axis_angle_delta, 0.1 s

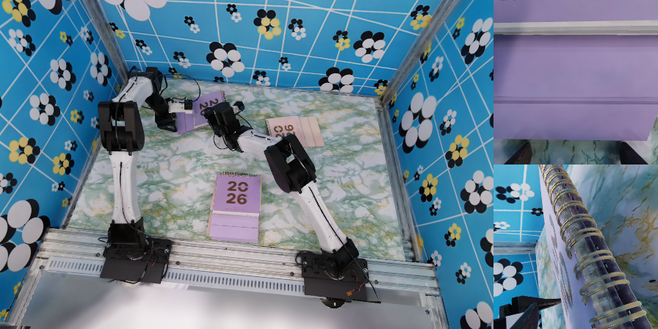R 520 155 58, 72 55 -42, -20 -42 -89, 52. L 500 306 15, 9 -25 -96, -97 -25 -2, 70. Camera -160 -27 883, 50 2 -87, 9 -100 3

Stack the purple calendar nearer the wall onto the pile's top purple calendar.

right position: 1.0 -0.4 6.0; rotation: 0.02 -0.45 -0.89 11.9; gripper: 1.0
left position: 0.2 -1.7 -2.3; rotation: -0.82 0.58 -0.02 2.7; gripper: 7.0
